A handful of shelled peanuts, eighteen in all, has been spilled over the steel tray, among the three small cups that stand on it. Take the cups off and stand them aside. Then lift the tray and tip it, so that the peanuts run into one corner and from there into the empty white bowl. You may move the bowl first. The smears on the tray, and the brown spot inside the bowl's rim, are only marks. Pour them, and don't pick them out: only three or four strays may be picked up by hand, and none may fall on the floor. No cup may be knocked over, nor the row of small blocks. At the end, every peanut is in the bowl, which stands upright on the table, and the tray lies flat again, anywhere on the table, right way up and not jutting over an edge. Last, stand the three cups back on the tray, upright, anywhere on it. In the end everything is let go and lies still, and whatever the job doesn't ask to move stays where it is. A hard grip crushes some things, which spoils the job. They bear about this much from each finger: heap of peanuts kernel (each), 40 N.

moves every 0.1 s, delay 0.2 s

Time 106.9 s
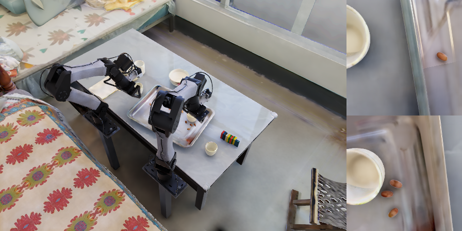C550 R530758460514598514571500430086 L452761503542590515571478433087

R493495518500492501500 L503494502504488494500
R493495516501493501500 L503493503505489495500
R494495514501494501500 L503493504505490495500
R494495514500495501500 L503493504505491496500
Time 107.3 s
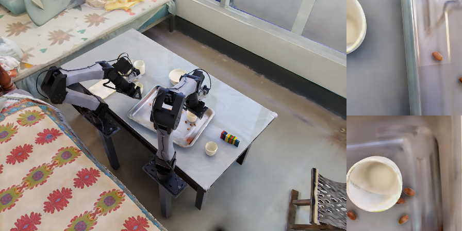C550 R528758466513598515576500436086 L453761500543589517576475440087

R494496514500495501500 L502494505505491496500
R494496514500495501500 L503493505505492496500
R495496511500496501500 L502493506505493496500
R497496508 L503492507505494496500
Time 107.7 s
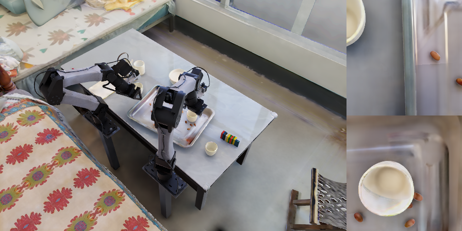C550 R527758469512598515579500439086 L453761499544588519578474443087

R498495506 L502492508505495496500
R498495505 L503493508505496497500
R498495505 L503493508505496497500
R498496505 L503493508505496497500
